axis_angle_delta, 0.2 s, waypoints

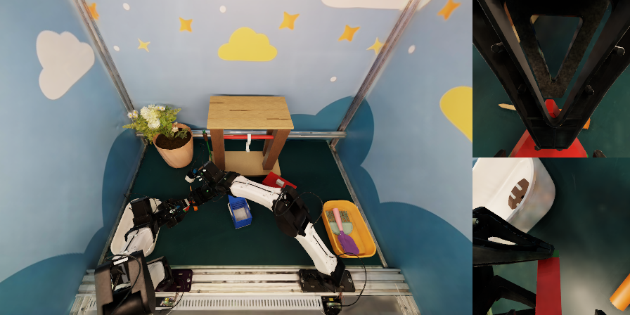R 283 233 106, -13 75 -65, 66 -42 -62, 52. L 268 273 88, 67 -54 -50, -74 -53 -42, 55. Camera -105 57 884, 64 -2 -77, 0 -100 2

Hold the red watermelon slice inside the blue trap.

right position: -0.1 1.2 -0.4; rotation: 0.86 -0.50 -0.12 0.6; gripper: 5.2
left position: 0.0 0.0 0.0; rotation: -0.76 0.60 -0.25 0.1; gripper: 3.7
